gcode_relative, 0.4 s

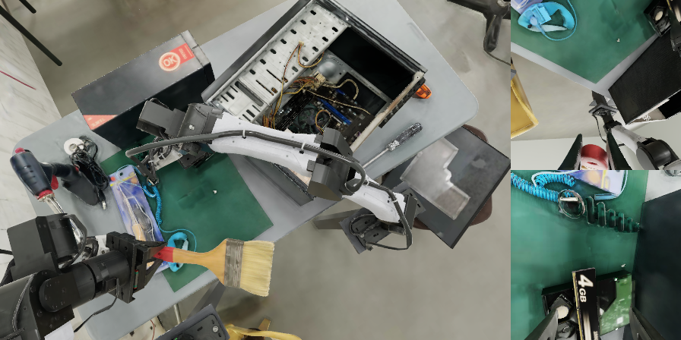R 436 76 91, 30 29 -91, 93 11 35, 65. L 215 185 244, -3 -51 -86, 74 -59 33, 20. Camera 157 11 796, 17 -10 -98, -52 -86 0

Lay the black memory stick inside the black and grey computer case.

T1 G91 G1 X0.0 Y0.4 Z-15.1 A-0.1 B0.5 C1.6 S66.4
T2 G91 G1 X0.0 Y-0.3 Z0.2 A0.0 B0.1 C0.3 S0.0
